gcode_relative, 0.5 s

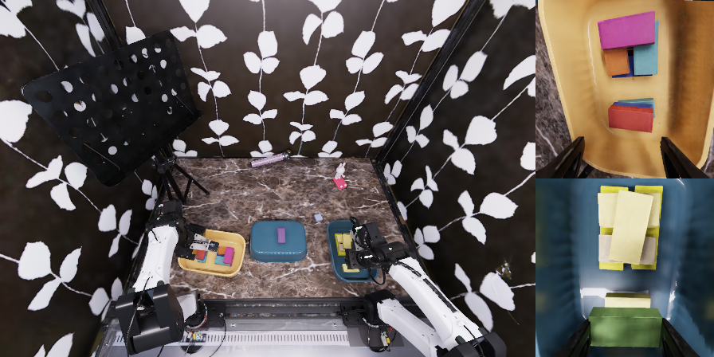R 164 -270 74, 25 2 -97, 3 -100 -1, 59. L 213 318 97, 16 -20 -97, -95 24 -20, 75. Camera -101 71 899, 62 -2 -78, -1 -100 2

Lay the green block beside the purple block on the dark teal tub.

T1 G91 G1 X37.6 Y73.2 Z30.1 A-0.7 B-1.7 C35.6 S49.5
T2 G91 G1 X0.0 Y0.0 Z0.0 A0.0 B0.0 C0.0 S75.9
